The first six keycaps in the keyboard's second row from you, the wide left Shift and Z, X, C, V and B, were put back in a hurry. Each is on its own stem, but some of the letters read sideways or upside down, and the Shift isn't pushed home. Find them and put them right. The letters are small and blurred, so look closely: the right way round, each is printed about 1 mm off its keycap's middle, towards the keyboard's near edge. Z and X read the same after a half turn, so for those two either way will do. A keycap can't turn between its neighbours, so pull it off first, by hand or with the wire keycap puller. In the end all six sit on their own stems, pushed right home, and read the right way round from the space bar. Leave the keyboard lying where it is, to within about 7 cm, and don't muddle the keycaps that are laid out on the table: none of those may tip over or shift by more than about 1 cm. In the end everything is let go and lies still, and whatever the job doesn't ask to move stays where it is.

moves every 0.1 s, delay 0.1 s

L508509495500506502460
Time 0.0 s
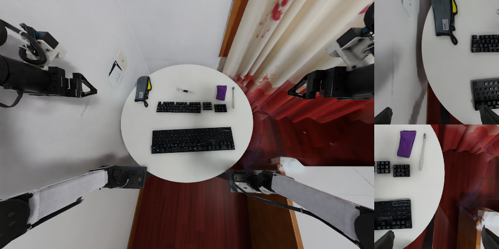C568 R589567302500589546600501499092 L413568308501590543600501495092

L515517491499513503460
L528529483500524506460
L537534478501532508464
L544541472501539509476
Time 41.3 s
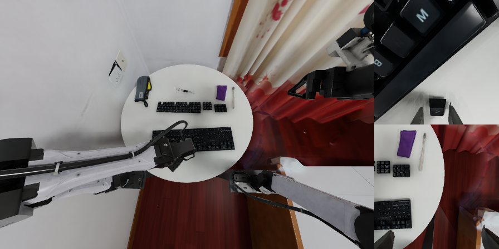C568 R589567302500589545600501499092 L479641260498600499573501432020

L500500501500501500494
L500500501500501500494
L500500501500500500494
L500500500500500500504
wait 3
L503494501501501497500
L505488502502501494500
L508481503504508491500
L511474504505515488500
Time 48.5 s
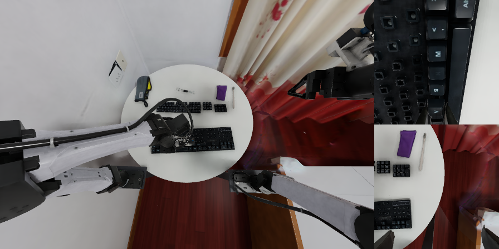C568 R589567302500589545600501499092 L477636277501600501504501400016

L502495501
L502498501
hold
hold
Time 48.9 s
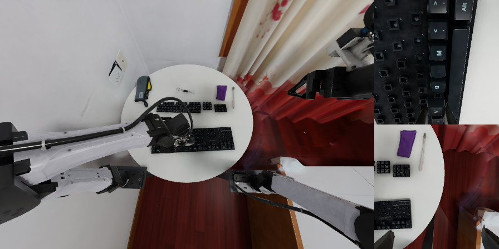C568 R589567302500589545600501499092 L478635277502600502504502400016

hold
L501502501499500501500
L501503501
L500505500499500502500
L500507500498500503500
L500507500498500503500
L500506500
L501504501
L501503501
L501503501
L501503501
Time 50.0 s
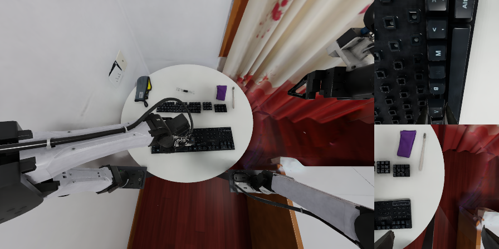C568 R589567302500589545600501499092 L477636277501600501504501400016

L502502501
L503500502
L503499502
L502499501
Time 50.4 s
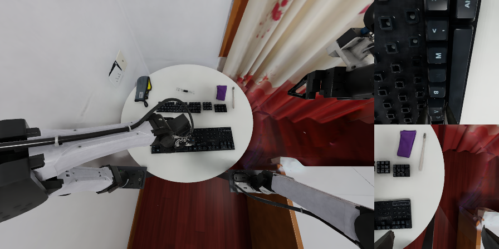C568 R589567302500589545600501499092 L478637277500600500504500400016

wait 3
L500501500
L499502500500500501500
L499504499
L499504499499500502500
L499504500
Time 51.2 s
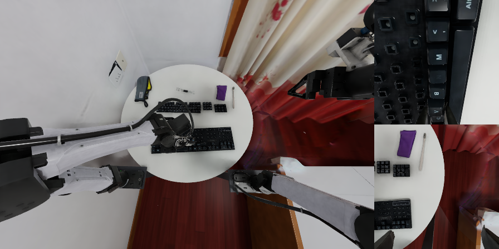C568 R589567302500589545600501499092 L478637277499600500504500400016

L499504501
L499504500
L499504500
L499504500
L499504500
L499504500
L499504500
L499504499
L499504499
L501499500501500499500
L502494502502500498500
L502494502
L502495502
L502495502
L502495502
L502495502
L502495502
L502495502
L501495502
L501496501
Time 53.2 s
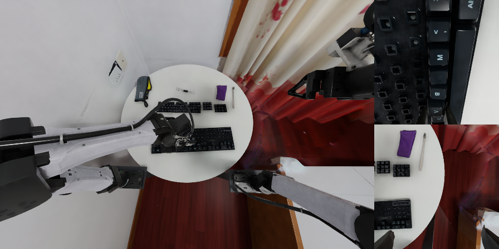C568 R589567302500589545600501499092 L478637277499600500504500400016

L501497501
hold
hold
hold
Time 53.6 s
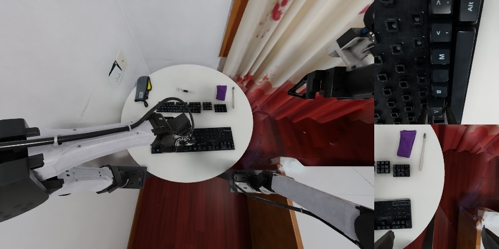C568 R589567302500589545600501499092 L478636278500600501504501400016

L500501498
L500502496
L500502496
L500502495
L500503495
L500503495
L499503495
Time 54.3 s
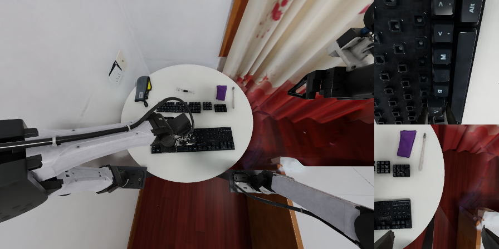C568 R589567302500589545600501499092 L478636278500600502504502400016

L499503495
L499503496
L499503496
L499503496
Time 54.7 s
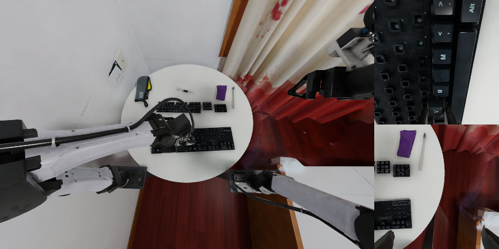C568 R589567302500589545600501499092 L478636278500600503504503400016

L499502496
L500501497
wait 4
L500502499
L499503500500500501500
L499504499
L498506499499500502500
L498507500
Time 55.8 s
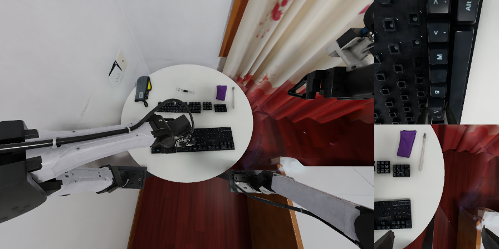C568 R589567302500589545600501499092 L478636277500600503504503400016

L499508501499500503500
L499507500498500503500
L499506501
L500504502
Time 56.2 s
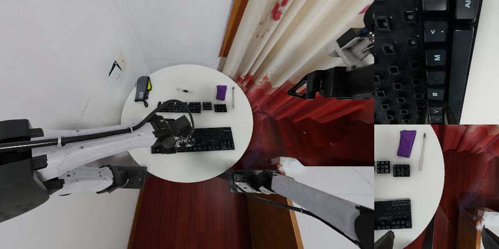C568 R589567302500589545600501499092 L477637277498600502504502400016

L500504502
L500504502
L500504502
L500504502
L500504502
L501499503501500500500
L503495504502500498500
L503495504
L503495504
L502495504
L503495504
L503496504
L502496504
L502496503
L502496503
L502497503
L502498503
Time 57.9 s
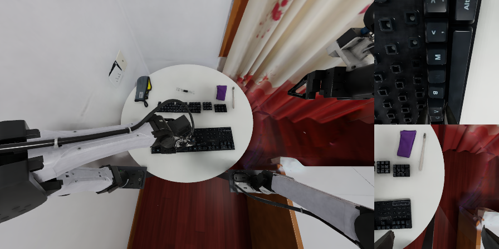C568 R589567302500589545600501499092 L478637277500600502504502400016

L501499503
L501499503
L501499502
L501499502
L501499502
L501499502
L501499502
L501499502
L501499502
L501499502
L501499502
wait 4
L503492502502500497500
L506484504504500494500
L506484504504500494500
L501491500502500497500
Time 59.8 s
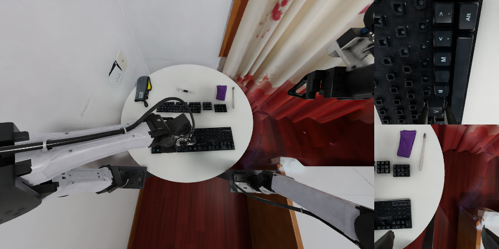C568 R589567302500589545600501499092 L480633279505600506504506400016

L495503484498495501500
L494508471496490500500
L494509461495486499500
L490513456493483500500
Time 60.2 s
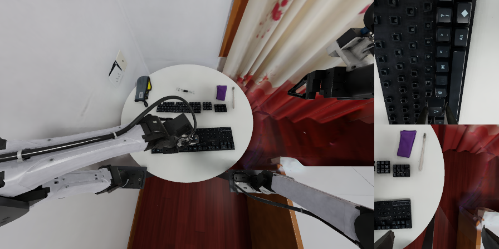C568 R589567302500589545600501499092 L484630277511599510508509401016

L488516456492481501500
L487516459492481502500
L486515467492484502500
L484519477492484505500
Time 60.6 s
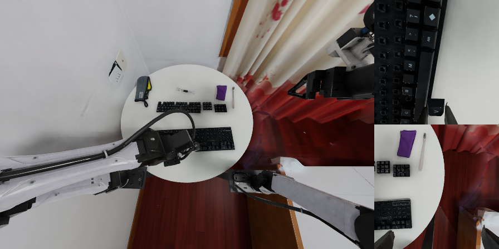C568 R589567302500589545600501499092 L485630265515599508523504403016

L481523484492484508500
L480525486493486510500
L478527487493488511500
L478527487493489512500
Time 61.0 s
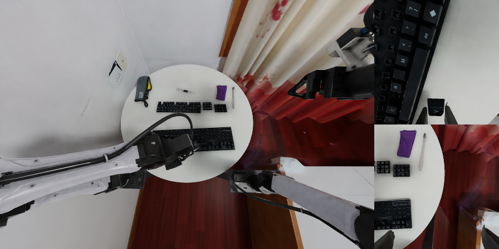C568 R589567302500589545600501499092 L485631264514599507535501406016

L477527488493489512500
L478525488494491511500
L478524488494489511500
L478524488494486511500
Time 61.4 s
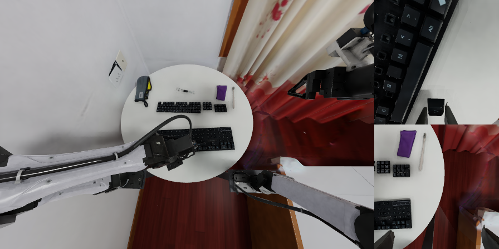C568 R589567302500589545600501499092 L484634263509599505544500410016

L478522488494489510500
L480519489495492509500
L480517489495496508500
L480517489496497508500
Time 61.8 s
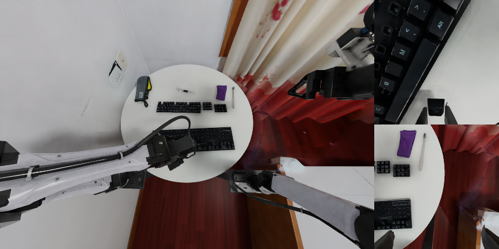C568 R589567302500589545600501499092 L483636263507600504552500415016

L480517489496498508500
L480517489496499508500
L484513491496500507500
L491507494497500505500
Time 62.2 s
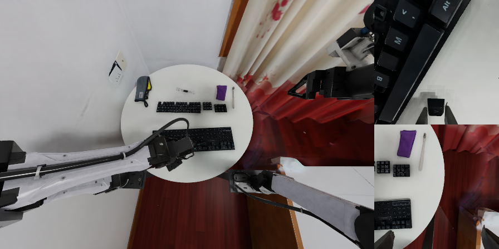C568 R589567302500589545600501499092 L480639261503600502553500415016

L495503496499500503500
L497502498
L497501499
L498500500
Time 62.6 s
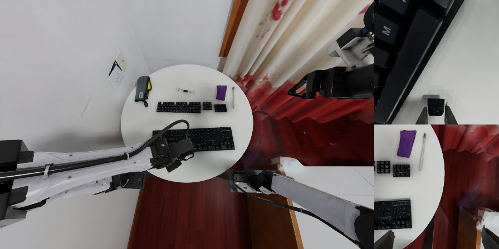C568 R589567302500589545600501499092 L479640260501600501553500415016

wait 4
L500501500
L499503500499500501500
L498503500
L498503500
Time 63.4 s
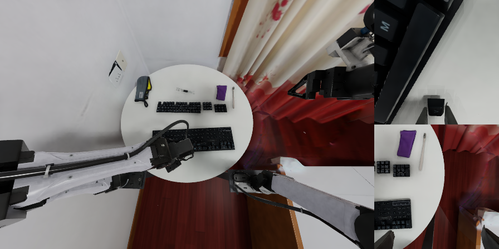C568 R589567302500589545600501499092 L479640260500600501553500415016

L499502500500500501523
L499502500500500501523
L499502500500500501513
L500501500
